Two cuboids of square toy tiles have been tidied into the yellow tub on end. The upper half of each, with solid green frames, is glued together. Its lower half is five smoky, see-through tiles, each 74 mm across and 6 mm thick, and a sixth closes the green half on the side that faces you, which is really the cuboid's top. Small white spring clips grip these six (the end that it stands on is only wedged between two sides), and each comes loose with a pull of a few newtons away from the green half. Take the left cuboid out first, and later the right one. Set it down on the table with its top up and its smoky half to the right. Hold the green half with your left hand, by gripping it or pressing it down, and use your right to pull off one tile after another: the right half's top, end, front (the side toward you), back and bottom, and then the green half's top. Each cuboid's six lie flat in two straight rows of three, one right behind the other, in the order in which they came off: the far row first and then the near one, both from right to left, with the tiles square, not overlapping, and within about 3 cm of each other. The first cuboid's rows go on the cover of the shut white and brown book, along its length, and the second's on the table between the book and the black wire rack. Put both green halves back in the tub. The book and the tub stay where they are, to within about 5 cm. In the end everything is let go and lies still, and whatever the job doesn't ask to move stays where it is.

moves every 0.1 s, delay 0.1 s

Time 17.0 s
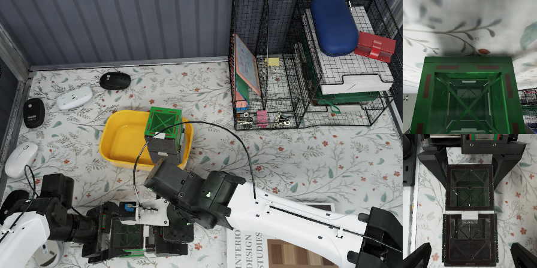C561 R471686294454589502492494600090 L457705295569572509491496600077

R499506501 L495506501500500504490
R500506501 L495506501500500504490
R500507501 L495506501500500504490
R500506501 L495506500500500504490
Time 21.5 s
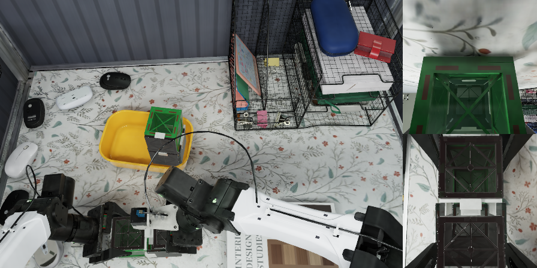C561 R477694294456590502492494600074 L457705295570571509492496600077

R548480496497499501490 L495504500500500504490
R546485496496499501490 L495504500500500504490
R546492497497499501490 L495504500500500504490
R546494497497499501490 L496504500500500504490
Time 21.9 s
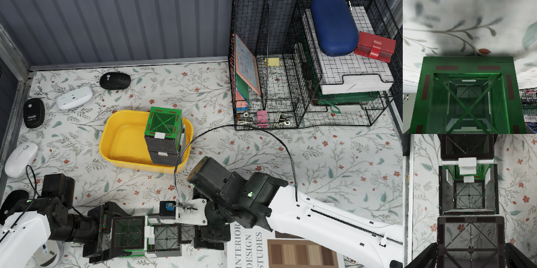C561 R491690295456590502494495600074 L457705295570571509492496600077

R545495498 L496504500500500504490
R543495499499499502490 L495504500500500504490
R542498500 L495504500500500504490
R542500500500498502490 L495504500500500504490
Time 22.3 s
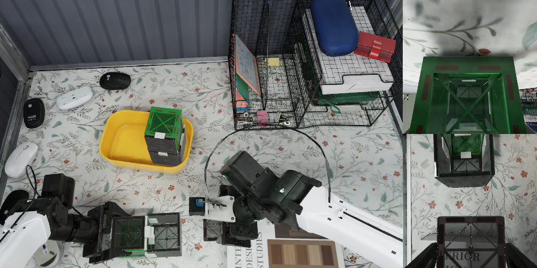C561 R505691297457590502496496600074 L457705295570571509492496600077

R541502500500498502490 L496504500500500504490
R540502500501498502490 L496504500500500504490
R540503499501497501490 L495504500500500504490
R541503499501497501490 L495504500500500504490
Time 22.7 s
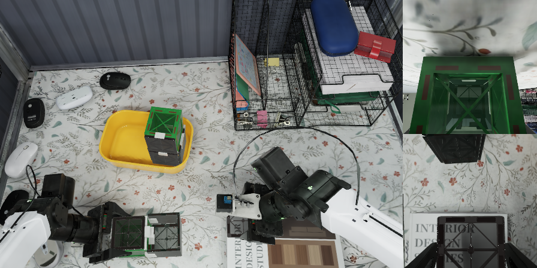C561 R518694300457590504499494600074 L457705295570571509492496600077

R541503498500497501490 L495504500500500504490
R542503496499497502490 L496504500500500504490
R542502494498496502490 L495504500500500504490
R541502492498496503490 L495504500500500504490
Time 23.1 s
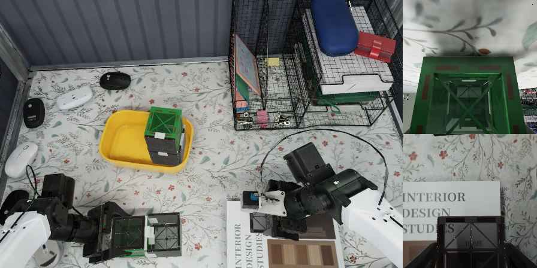C561 R532696303458591507501493600074 L457705295570571509492496600077

R540502491498495503490 L496504500500500504490
R539502490498495503490 L495504500500500504490
R538501490498495503490 L495504500500500504490
R537501489497495503490 L495504500500500504490
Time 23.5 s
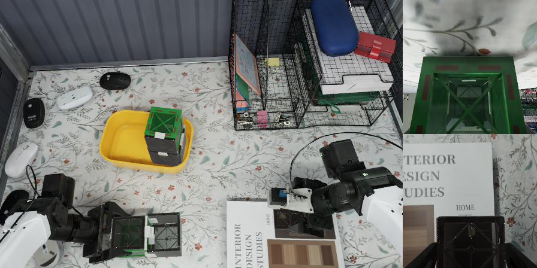C561 R547698305459591509502491600074 L457705295570571509492496600077

R523501487496495503490 L495504500500500504490
R519501487496495503490 L495504500500500504490
R516499488497495504490 L495504500500500504490
R519499490496497504490 L496504500500500504490
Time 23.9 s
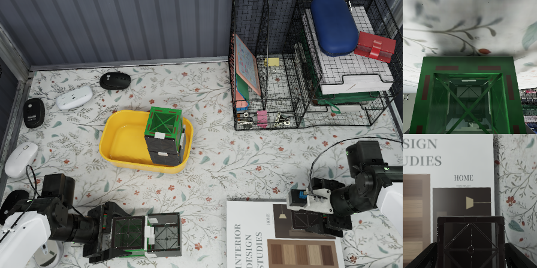C561 R557700305459591508501491600074 L457705295570571509492496600077

R512497491496498504490 L495504500500500504490
R505499491497497504490 L495504500500500504490
R502499493498498504490 L495504500500500504490
R502501494498499504490 L496504500500500504490
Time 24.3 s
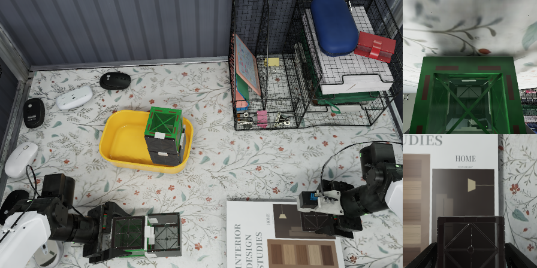C561 R562702305459591507499492600074 L457705295570571509492496600077

R501503494498500504490 L495504500500500504490
R500503494498500504490 L495504500500500504490
R498504492497501504490 L495504500500500504490
R497504491496501504490 L495504500500500504490
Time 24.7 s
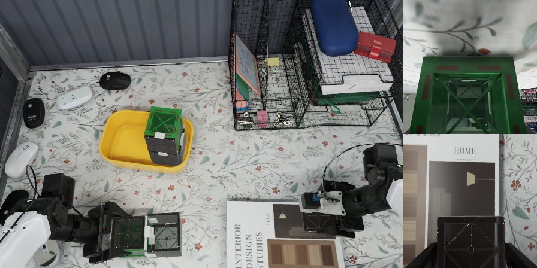C561 R563704305459591507498491600074 L457705295570571509492496600077

R497505490496501504490 L495504500500500504490
R497502491496501504490 L496504500500500504490
R497501491496501504490 L495504500500500504490
R497500491496501503490 L495504500500500504490
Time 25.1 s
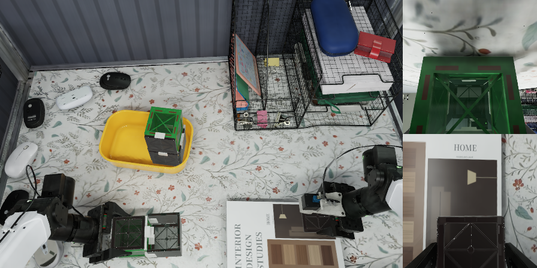C561 R563705305458591507498492600074 L457705295570571509492496600077

R497500491496501503490 L495504500500500504490
R497500491496501503490 L495504500500500504490
R497500491496501503490 L495504500500500504490
R497500492496501503490 L495504500500500504490
R497500492497500502490 L496504500500500504490
R498500493497500501490 L496504500500500504490
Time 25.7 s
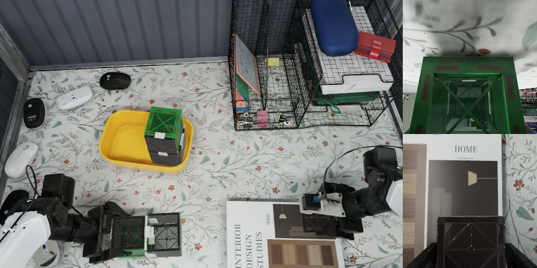C561 R563705305457590507499492600074 L457705295570571509492496600077

R498500494 L495504500500500504490
R499499495 L495504500500500504490
R500499496 L495504500500500504490
R500499498 L495504500500500504490
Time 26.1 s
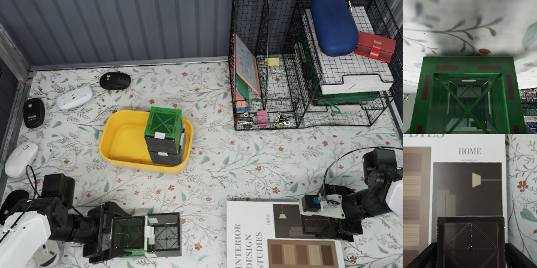C561 R562706303456589505499494600074 L457705295570571509492496600077

L495504500500500504490
L496504500500500504490
L496504500500500504490
R501499500500500500516 L495504500500500504490
R501499500500500500516 L495504500500500504490
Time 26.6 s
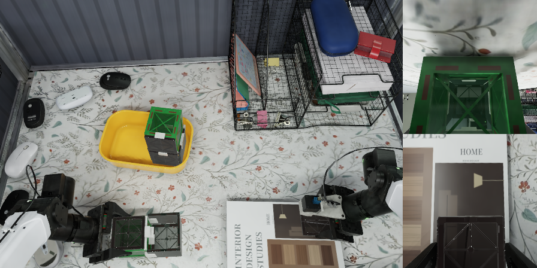C561 R562706303455589504499495600075 L457705295570571509492496600077

R501499501500500500512 L495504500500500504490
R501499503 L495504500500500504490
R501500504 L495504500500500504490
R501500504 L495504500500500504490
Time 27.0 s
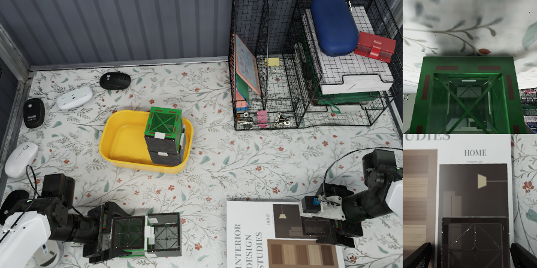C561 R562705302455589503499497600088 L457705295570571509492496600077

R502492507507500498500 L495504500500500504490
R502484510513500497500 L495504500500500504490
R495476509512503497500 L495504500500500504490
R488472507507507497500 L495504500500500504490
R478479503501512498500 L495504500500500504490
R473485501497517498500 L495504500500500504490
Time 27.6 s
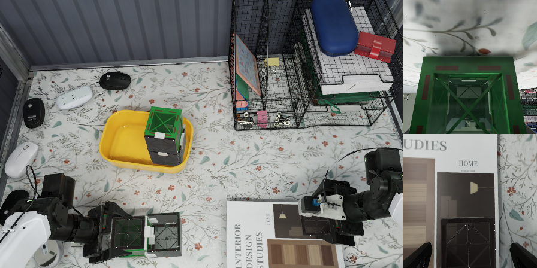C561 R560699303458590513500486599088 L457705295570571509492496600077

R471489501496521498494 L496504500500500504490
R471492502496524498494 L496504500500500504490
R471495504496526498493 L495504500500500504490
R471496505497527499500 L495504500500500504490
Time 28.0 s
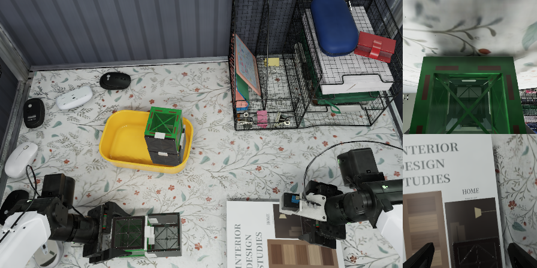C561 R551695301462591513510490599083 L457705295570571509492496600077

R470494507498529499494 L495504500500500504490
R469493508498530499500 L495504500500500504490
R466491509499531499494 L496504500500500504490
R464488512500531499500 L495504500500500504490
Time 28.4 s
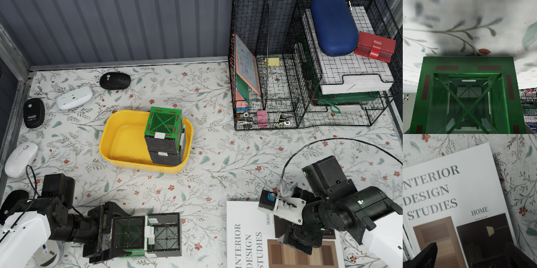C561 R540696298469594514530496595075 L457705295570571509492496600077

R459485515501532500492 L495504500500500504490
R457483516501534500494 L495504500500500504490
R455484515501535501488 L495504500500500504490
R454484514502535501491 L495504500500500504490
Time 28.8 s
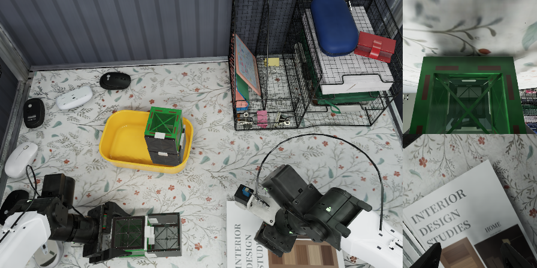C561 R529694297479597515550497587065 L457705295570571509492496600077

R455484511501535501490 L496504500500500504490
R455485509501534500494 L496504500500500504490
R457485507500534500493 L495504500500500504490
R458487506500533500495 L495504500500500504490
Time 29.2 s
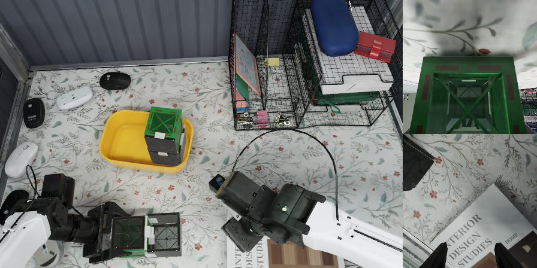C561 R514691298487598517571497570052 L457705295570571509492496600077

R459488504499532500493 L495504500500500504490
R459488503499532499495 L496504500500500504490
R458489501499531499493 L496504500500500504490
R459490500499531498495 L495504500500500504490
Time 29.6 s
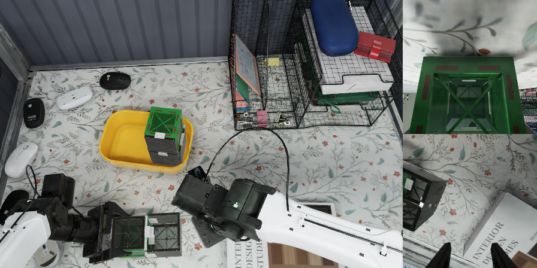C561 R501688298494599516587497549044 L457705295570571509492496600077

R462492499498530498493 L495504500500500504490
R466493499498528497500 L496504500500500504490
R477496499499523497500 L496504500500500504490
R486505499500517497500 L495504500500500504490
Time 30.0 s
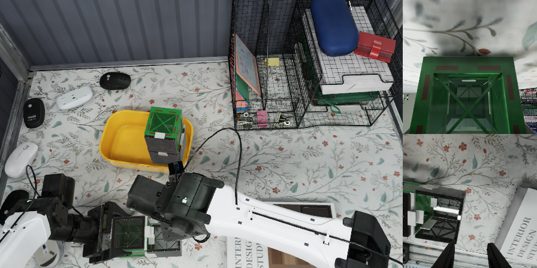C561 R487685297499599513597498526036 L457705295570571509492496600077

R493512498501513497500 L495504500500500504490
R492515500502510498500 L495504500500500504490
R488514501503508500500 L496504500500500504490
R488509503504505501500 L495504500500500504490
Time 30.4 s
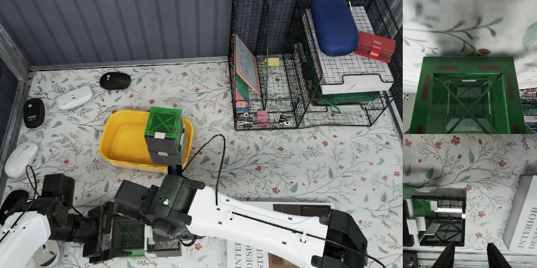C561 R486688296505599510599494514036 L457705295570571509492496600077

R489508504504504502500 L495504500500500504490
R489508505504502503500 L496504500500500504490
R490510505504502502500 L495504500500500504490
R491513504504501502500 L495504500500500504490
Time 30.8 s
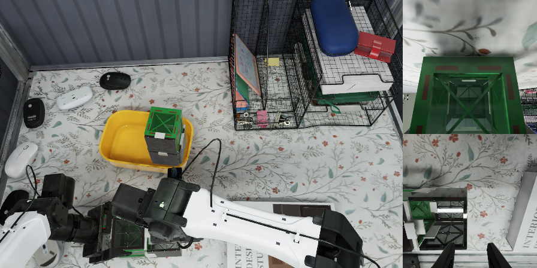C561 R485690295505599509599494511036 L457705295570571509492496600077

R492515504504501501500 L495504500500500504490
R492513504504501501500 L496504500500500504490
R491509504504501502500 L495504500500500504490
R492507504504501502500 L495504500500500504490
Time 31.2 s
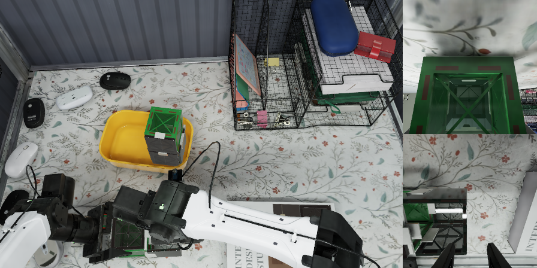C561 R486692295506599509599493511036 L457705295570571509492496600077

R493507504504501501500 L495504500500500504490
R493505504504501501500 L496504500500500504490
R493505504504501501500 L496504500500500504490
R494505503503501501500 L495504500500500504490
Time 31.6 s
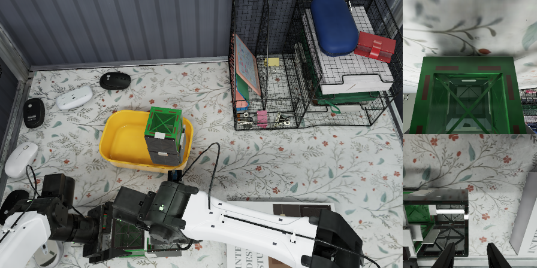C561 R485693295505599510599494511036 L457705295570571509492496600077

R496504503 L495504500500500504490
R498502502 L495504500500500504490
L495504500500500504490
L496504500500500504490
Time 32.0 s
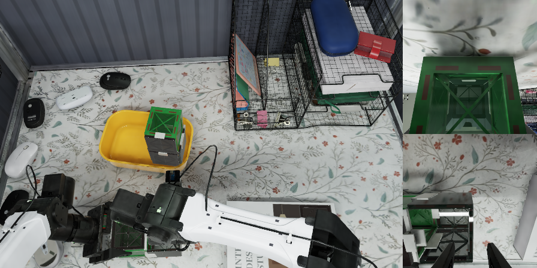C561 R484694296504599512599495510036 L457705295570571509492496600077

L496504500500500504490
L495504500500500504490
L495504500500500504490
R498508500500499501500 L495504500500500504490
R494516500501499502500 L495504500500500504490
R498522499500499501500 L495504500500500504490
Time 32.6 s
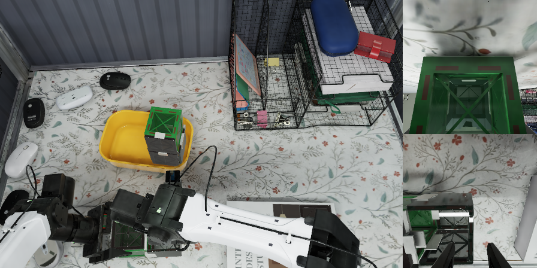C561 R484694296504599513599495510036 L457705295570571509492496600077

R500522498500499500500 L495504500500500504490
R499514498500499500464 L496504500500500504490
R497506499500499501464 L496504500500500504490
R496500500501499501485 L495504500500500504490
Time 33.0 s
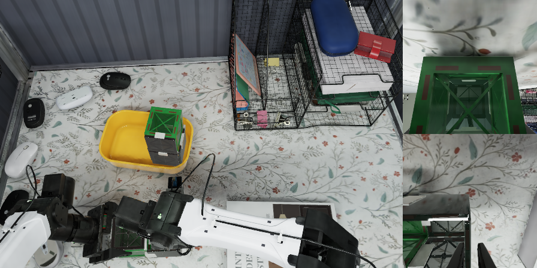C561 R485702295506599512599493510010 L457705295570571509492496600077

R497499500500500501495 L495504500500500504490
R497499500500500501495 L496504500500500504490
R497499500500500501495 L495504500500500504490
R504494502501499502495 L495504500500500504490
R512489504501499503495 L495504500500500504490
R522485506501499503495 L496504500500500504490
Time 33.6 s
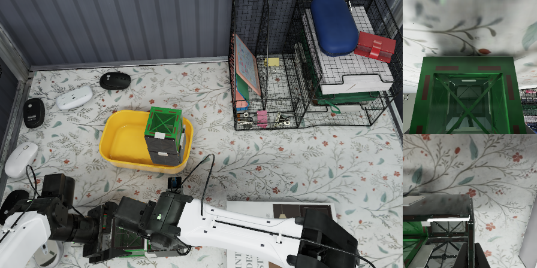C561 R484702295505599513599493510006 L457705295570571509492496600077

R530480508 L496504500500500504490
R534470507499499507495 L495504500500500504490
R532461506499498513495 L495504500500500504490
R531458504498498520495 L496504500500500504490
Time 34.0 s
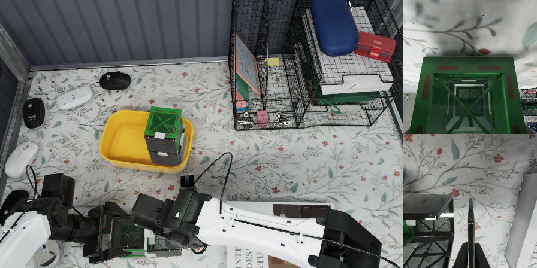C561 R493700296504599512599494510006 L457705295570571509492496600077

R529459503498498524495 L496504500500500504490
R529466504498499527495 L495504500500500504490
R529472505499498528495 L495504500500500504490
R529479506500498528495 L495504500500500504490
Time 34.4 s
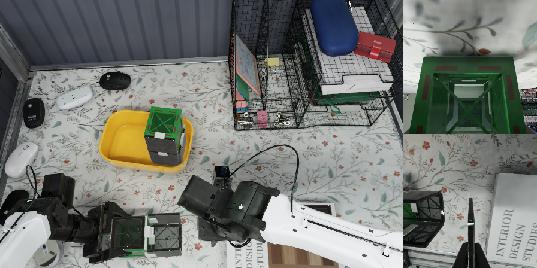C561 R506690297486598511599513508006 L457705295570571509492496600077

R528483506501498529495 L495504500500500504490
R526488507501497529495 L496504500500500504490
R525491507502497529495 L496504500500500504490
R525493507502496528495 L495504500500500504490
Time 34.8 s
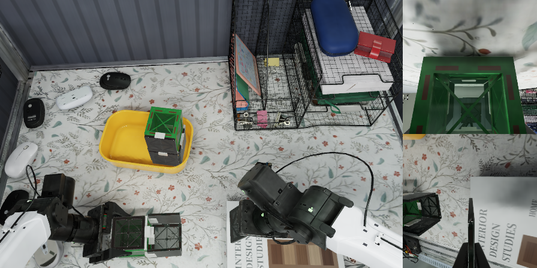C561 R521690299465593511594535502006 L457705295570571509492496600077

R524493506503495528495 L495504500500500504490
R524493506504494527495 L495504500500500504490
R524493505505493526495 L496504500500500504490
R511490502506491520495 L496504500500500504490
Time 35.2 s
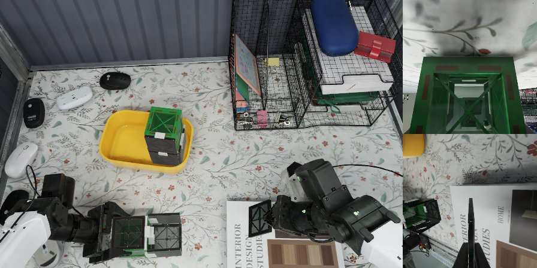C561 R534693302448584513584553495006 L457705295570571509492496600077

R509489500507490518495 L495504500500500504490
R508489499507490517495 L495504500500500504490
R515492500505493515495 L496504500500500504490
R507493496504493512495 L496504500500500504490
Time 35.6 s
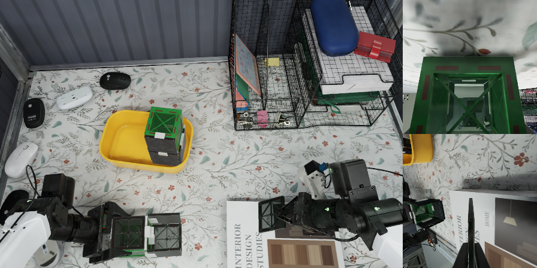C561 R541693305437576514577564496006 L457705295570571509492496600077

R502495494504492510495 L495504500500500504490
R501496495505493510495 L495504500500500504490
R504499498504495509495 L496504500500500504490
R504499499504496509495 L496504500500500504490
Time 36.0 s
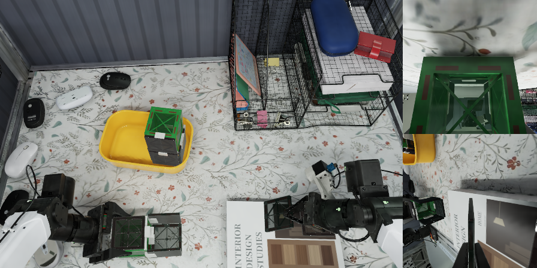C561 R545694305433573513573568499006 L457705295570571509492496600077

R501496498504496508495 L495504500500500504490
R497496497504496507495 L495504500500500504490
R494497495503496507495 L496504500500500504490
R493499495502497507495 L496504500500500504490
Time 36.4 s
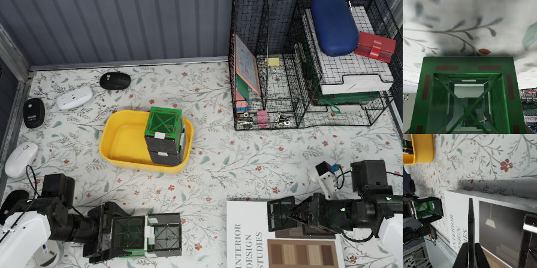C561 R546696305431572513572569500006 L457705295570571509492496600077

R494499497502497506495 L495504500500500504490
R495497497502498505495 L495504500500500504490
R496497497502498505495 L496504500500500504490
R497497497502499504495 L496504500500500504490
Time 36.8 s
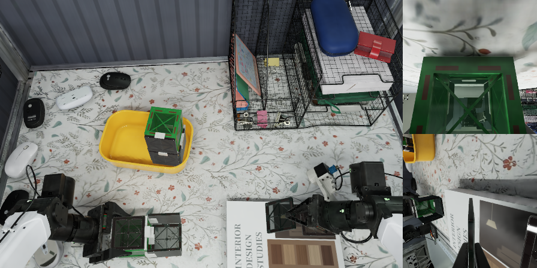C561 R546697305430570512571571501006 L457705295570571509492496600077

R497497497502499504495 L495504500500500504490
R497497497501499504495 L495504500500500504490
R497496497501499504495 L496504500500500504490
R497496497501499503495 L495504500500500504490
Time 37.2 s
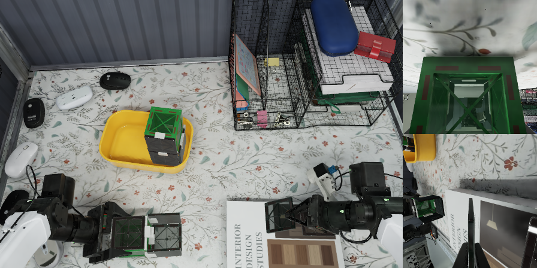C561 R545697305429569512570571502006 L457705295570571509492496600077

R497496497501499503495 L495504500500500504490
R498496498 L496504500500500504490
R499496499 L496504500500500504490
R499496501 L495504500500500504490
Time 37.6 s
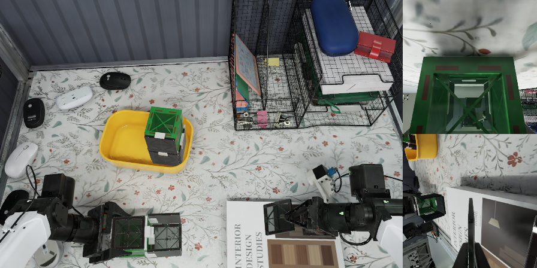C561 R545697304428568512569573502006 L457705295570571509492496600077

R500497501 L495504500500500504490
R500498502 L496504500500500504490
R500498502 L496504500500500504490
R500499502 L495504500500500504490
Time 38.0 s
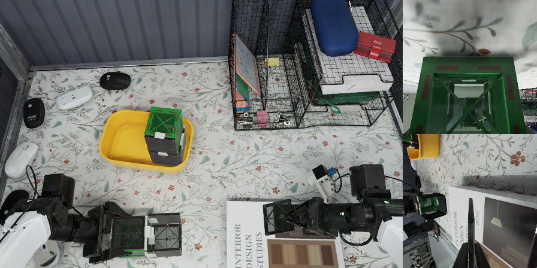C561 R544696304427567512568573503006 L457705295570571509492496600077

R500499502 L495504500500500504490
L495504500500500504490
L496504500500500504490
L495504500500500504490
L495504500500500504490
L495504500500500504490
L496504500500500504490
R501499501501500500540 L496504500500500504490
R501499501501500500540 L495504500500500504490
R500499501501500500540 L495504500500500504490
R500499501501500500524 L496504500500500504490
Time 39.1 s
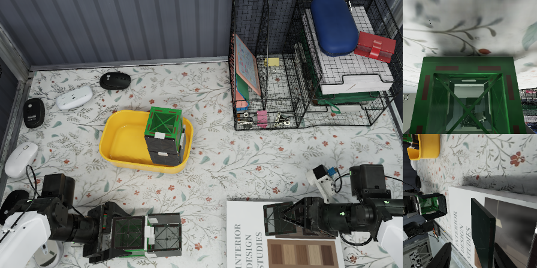C561 R544696304427567512568573503047 L457705295570571509492496600077

R500499501501500500517 L496504500500500504490
R500500501500500500505 L496504500500500504490
L495504500500500504490
L495504500500500504490
